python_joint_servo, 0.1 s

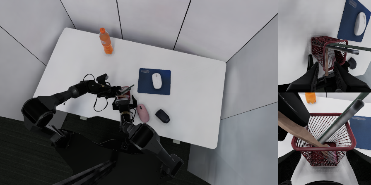R joints 65 128 -51 56 -48 -20, 308 34 47, 81 30 -50, 35 -94 0, 95. L joints -26 98 -54 -41 31 -15, 304 76 115, 19 -49 -85, 33 -78 53, 31. Camera 51 -123 1105, 28 7 -96, 24 -97 0
right.servo_j([1.137, 2.226, -0.895, 0.980, -0.830, -0.348])
right.gripper.move(0.095)
left.servo_j([-0.459, 1.710, -0.934, -0.722, 0.546, -0.268])
left.gripper.move(0.031)

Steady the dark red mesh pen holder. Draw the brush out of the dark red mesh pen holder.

right.gripper.move(0.060)
left.servo_j([-0.459, 1.710, -0.935, -0.724, 0.546, -0.267])
left.gripper.move(0.000)
